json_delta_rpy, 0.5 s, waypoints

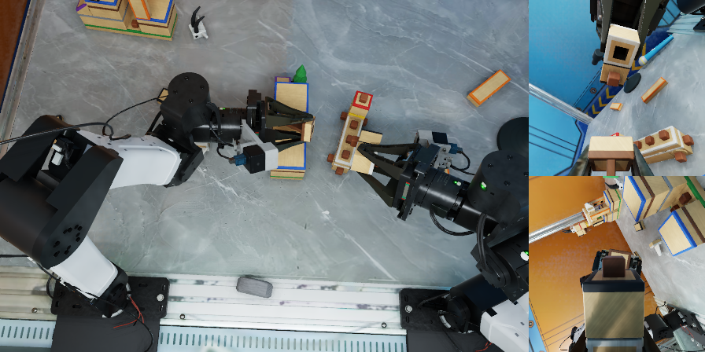R 202 -104 206, 49 84 -25, -43 -2 -90, 32. L 264 -13 170, 2 -100 -3, -60 1 -80, 31. Camera -30 42 792, 32 0 -95, 4 -100 1

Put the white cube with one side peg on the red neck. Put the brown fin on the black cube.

{"right": {"position": {"x": -1.8, "y": 1.4, "z": 3.7}, "rotation": {"roll": 0.5, "pitch": -0.8, "yaw": 0.5}, "grip": 0.00}, "left": {"position": {"x": -13.3, "y": -25.2, "z": 18.7}, "rotation": {"roll": -3.4, "pitch": -11.8, "yaw": -0.8}, "grip": 0.00}}
